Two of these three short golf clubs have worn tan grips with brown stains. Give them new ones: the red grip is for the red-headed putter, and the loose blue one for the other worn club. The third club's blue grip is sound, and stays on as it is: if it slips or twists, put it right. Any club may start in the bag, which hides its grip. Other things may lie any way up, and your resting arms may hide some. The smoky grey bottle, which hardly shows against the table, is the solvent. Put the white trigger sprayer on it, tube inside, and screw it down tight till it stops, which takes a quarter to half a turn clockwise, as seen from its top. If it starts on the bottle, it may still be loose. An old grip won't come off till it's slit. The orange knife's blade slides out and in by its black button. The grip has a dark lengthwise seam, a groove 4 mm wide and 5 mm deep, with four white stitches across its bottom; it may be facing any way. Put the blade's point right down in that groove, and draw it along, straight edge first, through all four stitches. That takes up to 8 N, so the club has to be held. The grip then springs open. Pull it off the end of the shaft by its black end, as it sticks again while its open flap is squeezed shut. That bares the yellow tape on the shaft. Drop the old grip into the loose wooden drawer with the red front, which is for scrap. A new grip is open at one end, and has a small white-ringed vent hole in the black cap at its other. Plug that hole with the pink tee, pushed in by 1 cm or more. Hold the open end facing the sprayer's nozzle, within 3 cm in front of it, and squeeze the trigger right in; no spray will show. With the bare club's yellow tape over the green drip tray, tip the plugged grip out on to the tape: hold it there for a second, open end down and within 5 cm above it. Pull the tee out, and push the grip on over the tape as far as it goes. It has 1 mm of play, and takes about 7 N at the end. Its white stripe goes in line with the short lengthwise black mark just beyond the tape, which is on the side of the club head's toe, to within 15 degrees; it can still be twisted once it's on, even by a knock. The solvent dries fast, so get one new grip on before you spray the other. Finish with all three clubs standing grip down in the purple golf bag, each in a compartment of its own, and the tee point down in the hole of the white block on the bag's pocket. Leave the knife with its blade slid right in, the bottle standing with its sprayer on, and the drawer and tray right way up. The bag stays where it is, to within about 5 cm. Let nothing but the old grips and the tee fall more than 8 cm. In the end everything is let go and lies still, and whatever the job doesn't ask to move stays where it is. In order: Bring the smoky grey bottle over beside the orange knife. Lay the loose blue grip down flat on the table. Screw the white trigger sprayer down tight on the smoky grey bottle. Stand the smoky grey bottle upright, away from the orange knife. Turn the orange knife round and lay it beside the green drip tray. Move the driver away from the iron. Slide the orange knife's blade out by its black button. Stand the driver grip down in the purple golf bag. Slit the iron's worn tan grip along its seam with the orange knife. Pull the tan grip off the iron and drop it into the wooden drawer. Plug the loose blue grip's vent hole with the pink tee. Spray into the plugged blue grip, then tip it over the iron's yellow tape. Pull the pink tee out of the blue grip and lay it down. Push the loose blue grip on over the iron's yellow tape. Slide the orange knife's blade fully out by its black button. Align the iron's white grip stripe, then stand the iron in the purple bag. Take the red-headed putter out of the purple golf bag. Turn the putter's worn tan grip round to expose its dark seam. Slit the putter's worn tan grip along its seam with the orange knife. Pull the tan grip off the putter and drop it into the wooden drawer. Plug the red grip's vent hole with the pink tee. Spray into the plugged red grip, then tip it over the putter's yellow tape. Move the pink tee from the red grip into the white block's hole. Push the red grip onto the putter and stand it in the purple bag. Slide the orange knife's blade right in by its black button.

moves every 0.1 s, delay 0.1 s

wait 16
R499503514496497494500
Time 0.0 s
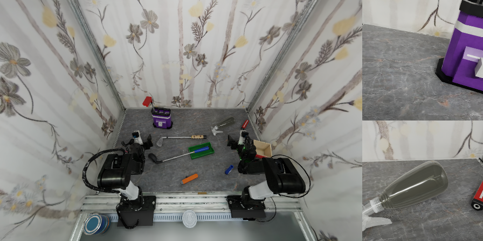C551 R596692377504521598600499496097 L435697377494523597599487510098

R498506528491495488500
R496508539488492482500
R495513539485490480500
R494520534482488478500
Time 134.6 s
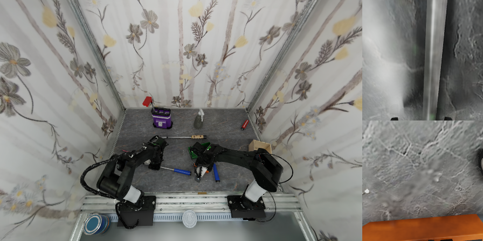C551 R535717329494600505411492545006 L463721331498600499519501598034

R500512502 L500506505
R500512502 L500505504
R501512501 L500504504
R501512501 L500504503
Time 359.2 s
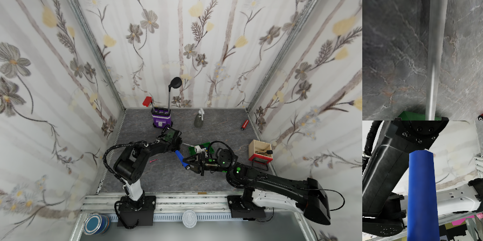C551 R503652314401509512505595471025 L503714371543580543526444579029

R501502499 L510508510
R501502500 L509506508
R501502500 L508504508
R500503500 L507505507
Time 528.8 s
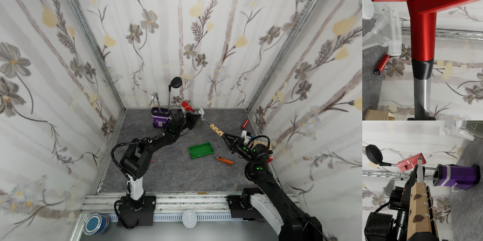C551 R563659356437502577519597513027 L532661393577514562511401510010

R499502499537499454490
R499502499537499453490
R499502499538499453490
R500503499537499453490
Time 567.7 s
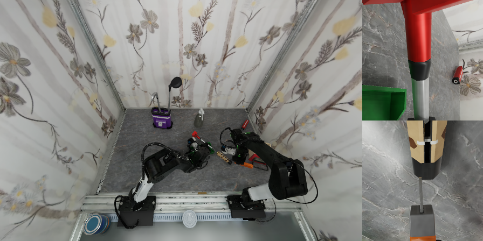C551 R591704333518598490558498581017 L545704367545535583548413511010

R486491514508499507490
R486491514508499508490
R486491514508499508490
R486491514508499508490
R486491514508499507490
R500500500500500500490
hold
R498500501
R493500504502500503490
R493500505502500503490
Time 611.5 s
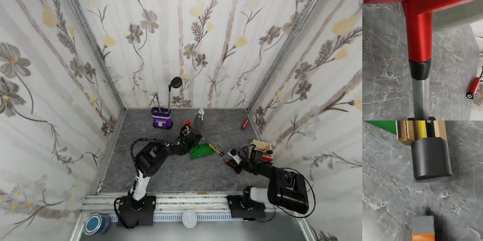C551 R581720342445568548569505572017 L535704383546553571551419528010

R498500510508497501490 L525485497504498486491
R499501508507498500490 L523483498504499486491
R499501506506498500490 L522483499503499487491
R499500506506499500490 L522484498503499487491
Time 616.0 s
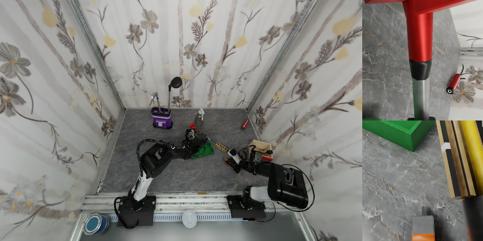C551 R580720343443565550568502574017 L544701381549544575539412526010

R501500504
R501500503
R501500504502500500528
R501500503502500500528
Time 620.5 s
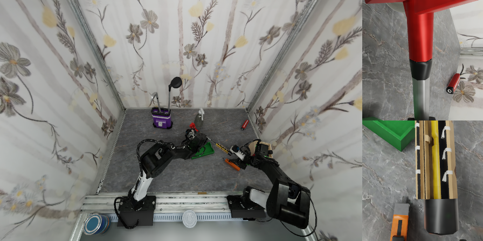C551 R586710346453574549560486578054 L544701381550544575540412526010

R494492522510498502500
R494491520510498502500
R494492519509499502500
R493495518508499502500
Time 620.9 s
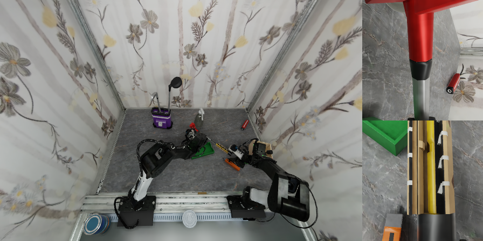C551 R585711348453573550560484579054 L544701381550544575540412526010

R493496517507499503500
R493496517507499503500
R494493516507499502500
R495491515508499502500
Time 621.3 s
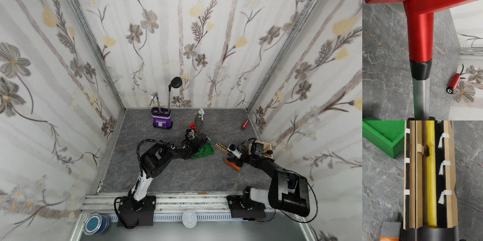C551 R583713350452573550560485579054 L544701381550544575540412526010

R496490513507499502500
R497490512507499502500
R496490511507499502500
R496490511507499503500
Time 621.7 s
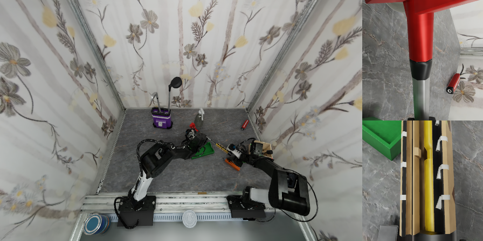C551 R583713350453573550560484579054 L544701381550544575540412526010

R496490511507499503500
R496490511507499503500
R496490511507498503500
R496490510506498502500
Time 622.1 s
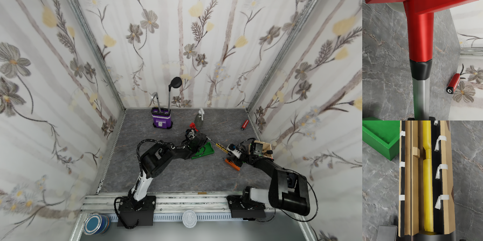C551 R583713351453572551560484578054 L544701381550544575540412526010

R496489510506498502500
R496489510506498502500
R496489511507498502500
R496489511506498502500
R496489511506498502500
R496489511506498502500
R496489511507498502500
R496489511506498502500
R496489510506499503500
R496490510506499503500
R497490510506499502500
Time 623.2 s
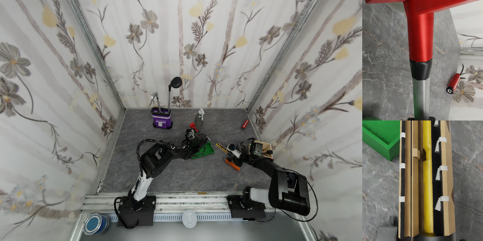C551 R583713351453572551560484578054 L544701381550544575540412526010

R496490509506498502500
R496490509506498502500
R496490509506498502500
R496490509506498502500
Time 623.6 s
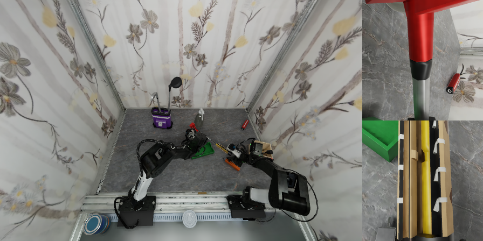C551 R583713351453572551560484578054 L544701381550544575540412526010

R497490509506498502500
R497490509506498502500
R497491508505499503500
R496491507505499503500
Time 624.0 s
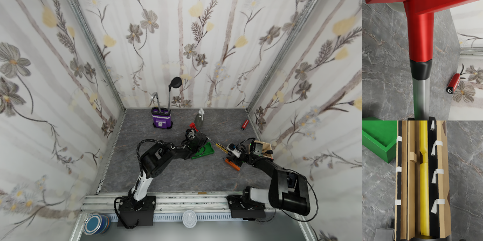C551 R583712351453572552560483578054 L544701381550544575540412526010

R496492507504498503500
R496492506504498503500
R496492505504498503500
R496492506504498503500
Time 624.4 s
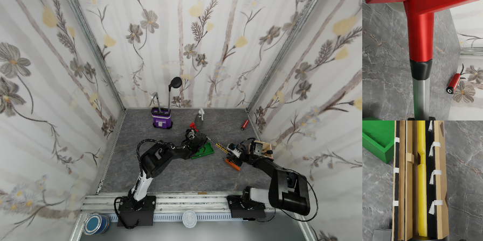C551 R583712352453571552560482578054 L544701381550544575540412526010

R496492505504498503500
R496492506504498503500
R496492506504498503500
R496492506504498503500
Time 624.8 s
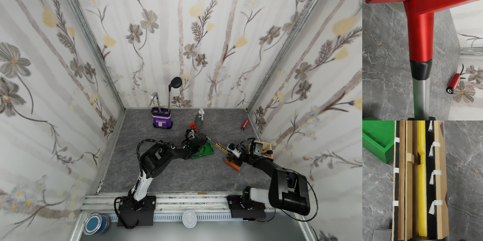C551 R583712352453571552560482578054 L544701381550544575540412526010

R496492506504498503500
R496492506504498503500
R497493505504499502500
R498494504503499501500
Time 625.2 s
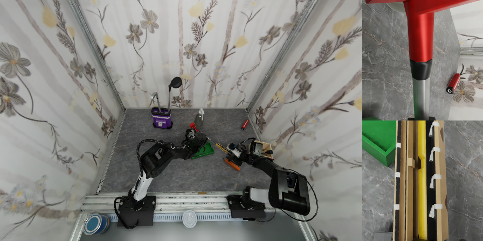C551 R583711352452570553560482578054 L544701381550544575540412526010

R499496503
R499496502
R499497502
R500497502
R500497502
R500497502
R500497502
R500497502
R500497502
R500497502501500500460
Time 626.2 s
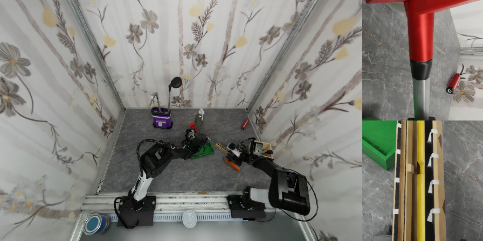C551 R582711353451569553559481578054 L544701381550544575540412526010

R500497502501500500460
R500498501501500500465
R500498501501500500472
R500498501501500500472
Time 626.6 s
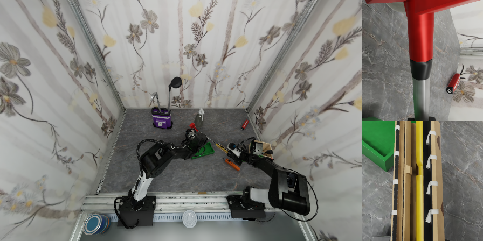C551 R582711353451569554559481578029 L544701381549544575540412526010

R500498501500500500472
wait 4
R504500498 L496500503
R508501495 L492499505
R512503491 L484497510
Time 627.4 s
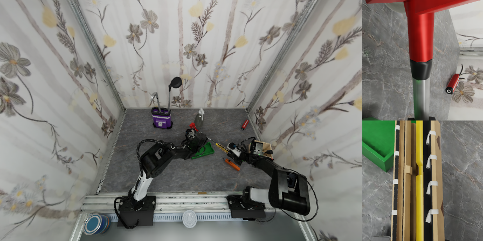C551 R583710353451569553559482578029 L544701381550544575539412526010

R515504489 L478496514
R521506485 L475495515
R522506483 L478493511
R519506483 L484493506
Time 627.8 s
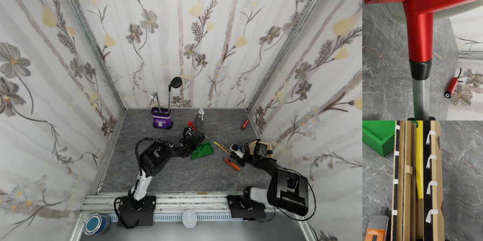C551 R589711349452569554560482578029 L540701385551543575537411526010

R516507484 L486494504
R512507486 L488495503
R509505488500497500490 L489494502
R507504490501497501490 L490493501
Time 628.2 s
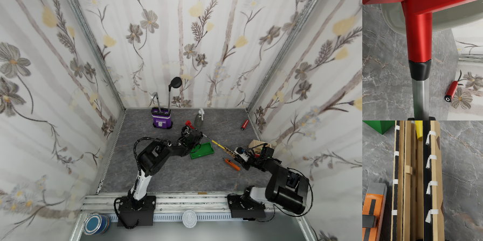C551 R595713346453569554561481577029 L537701386550544575538411526010

R503503492500497501490 L491492500
R502503492500497502490 L491491501
R502503492500497502490 L491490502
R502504490499498502490 L491488503
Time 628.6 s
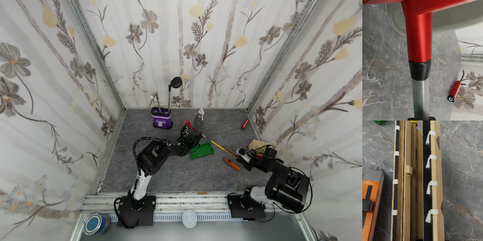C551 R597713345453569555560479577029 L536702386550545574539412527010

R499504491499498502490 L491487504
R496503492498498503490 L491487503
R496503494498499503490 L492488502
R496503494498499503490 L492488502
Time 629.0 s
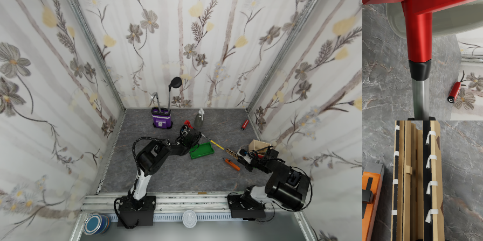C551 R598713344453569555559478578029 L535702387550545574539412527010

R496503494498499503490 L493488502
R496503494498499503490 L494488501
R496503494498500503490 L494488501
R497503494498500503490 L494488501
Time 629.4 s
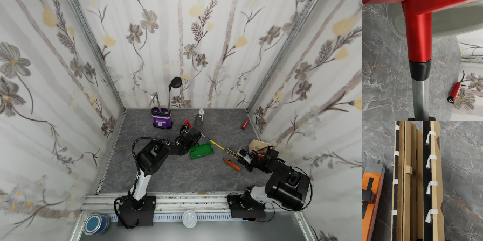C551 R598713344453569555558478578029 L535702387550545574539412527010

R497503494498500503490 L494488501
R497503494498500503490 L494488501
R496503494498500503490 L495489501
R496503495498500503490 L497494501
R496503495498499503490
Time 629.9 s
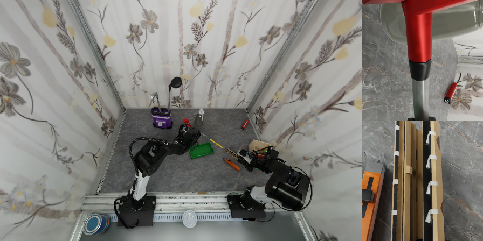C551 R598713344452569555559479578029 L534698388550543575539411525010

R496503495498499502490 L500504499
R496503495 L500504499
R497502496 L500504499
R497502496 L500503499
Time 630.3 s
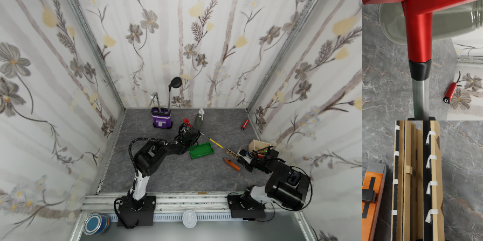C551 R598713344452569554559479578029 L534698388550544575539412526010

R497502496 L500503499
R497502496 L500503499
R497502496 L500503499
R498502496 L500503499
R498502497 L500503500
R499501498 L500502500
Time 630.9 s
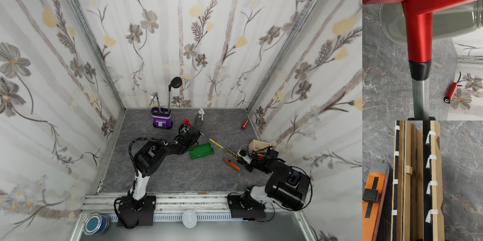C551 R597714343451569554558480579029 L534698388550544574539412526010

R499501498 L500502500
R499501499 L500502500
R499501499
hold
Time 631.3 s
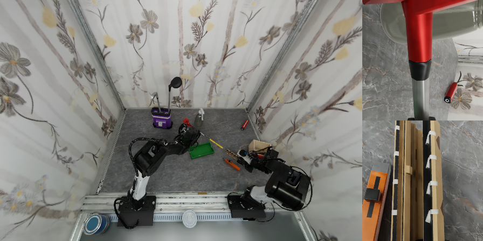C551 R597714343451569553558481579029 L534698388550544574539412526010

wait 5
R507490501496499494490
R515479502493498487490
R521467501490497480490
R522462495488496476490
R513477488487497482490
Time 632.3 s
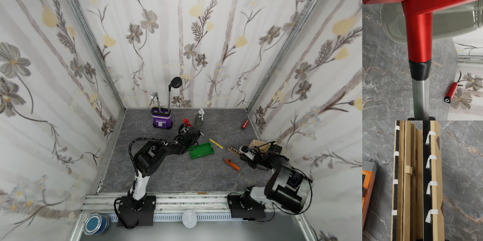C551 R603703347460576551554475580029 L534698388550544574539412526010

R511481480485498482490 L494507501494500501491
R512479476484498481490 L488513503488500503491
R512477480487498482490 L488512503488500502491
R518471484489497479490 L487509503485499501491
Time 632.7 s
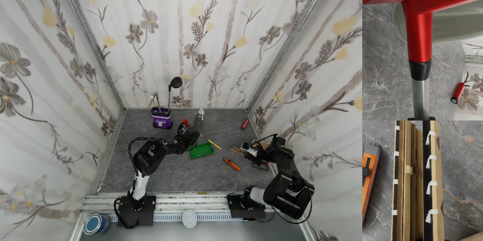C551 R606695344471586541548476584029 L529703388548552571543416533010

R521471483487497477490 L489506500484499500491
R518479485489498481490 L494502499487499499491
R524478492490497479490 L490502498485499499491
R530480495489497477490 L487503496483498499491
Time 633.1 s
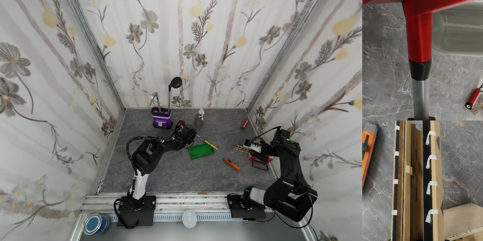C551 R610687342484593534542475587029 L525707388546563563545422545010

R527483498491497480490 L491498497487498498491
R531484505491497479490 L489497496486498498491
R534486508490497478490 L489496493485498498491
R533487511491497479490 L491493494487498498491
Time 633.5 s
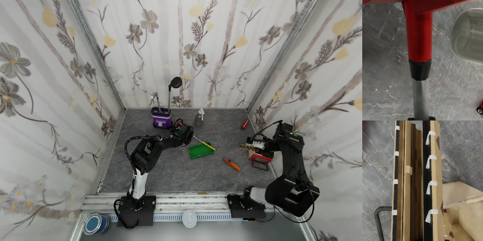C551 R617681345497596527534476591029 L520710386544572553545431556010

R536484514493497477490 L489492494486496498491
R538481515493497476490 L487492491485496498491
R534482514493497478490 L489491492486496498491
R537483516491498476490 L491495492488497497491
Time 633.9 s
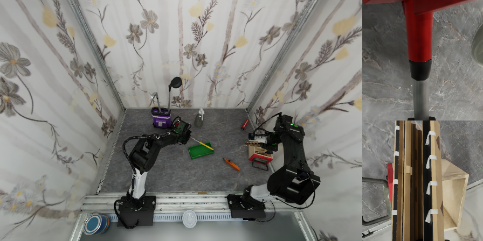C551 R626676352513596523527474593029 L515711385542579544543440567010

R537485514490498475490 L494499493491497497491
R532488510491499478490 L498498494493498497491
R531490508490499478490 L500502496495498498491
R530492507490500479490 L501507497497498498491
